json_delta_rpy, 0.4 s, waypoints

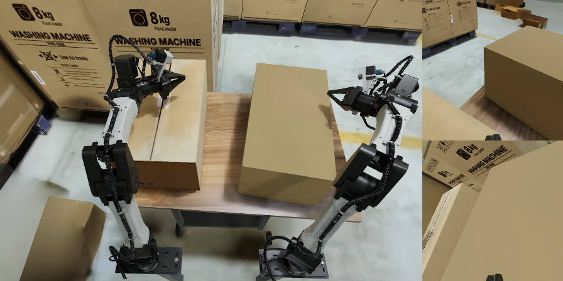R 476 -362 286, 68 68 -28, 27 -59 -76, 0. L 515 134 318, 50 -85 -18, -86 -51 3, 0. Camera -117 5 891, 55 3 -83, 3 -100 -2

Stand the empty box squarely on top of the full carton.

{"right": {"position": {"x": 41.8, "y": 171.2, "z": -4.6}, "rotation": {"roll": -19.7, "pitch": -11.7, "yaw": 19.8}}, "left": {"position": {"x": 11.0, "y": 158.3, "z": -9.6}, "rotation": {"roll": -1.5, "pitch": -1.0, "yaw": 9.9}}}
